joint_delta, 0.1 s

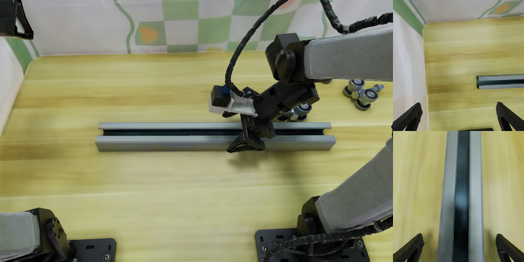R joints 6 89 45 -41 -37 -82, 239 -103 47, 0 61 -79, 100 -1 0, 89. L joints 14 76 92 -81 9 16, 277 273 284, 45 -4 -89, -7 -100 1, 93. Camera -87 -3 554, 54 -4 -84, -5 -100 2

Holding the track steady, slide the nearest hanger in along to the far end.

R472471559417535565502 L530468411554591631500
